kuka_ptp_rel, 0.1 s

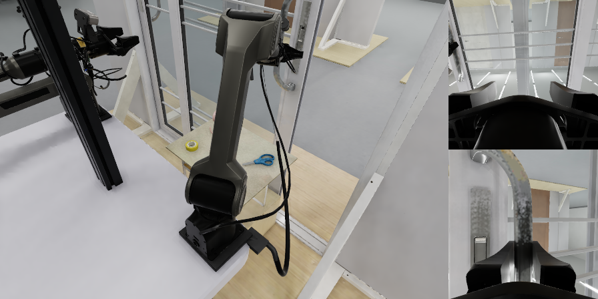R joints 26 124 -83 -1 -16 0, 546 -21 924, 86 42 -30, -44 90 -2, 22. L joints 1 2 1 -5 2 7, 188 301 978, 100 1 2, -1 100 4, 86. Camera -211 -528 1276, 53 53 -66, 71 -70 1

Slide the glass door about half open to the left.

R: PTP_REL {A1 0.15, A2 -0.01, A3 -0.26, A4 0.50, A5 0.15, A6 0.06}
R: GRIP(49.9)
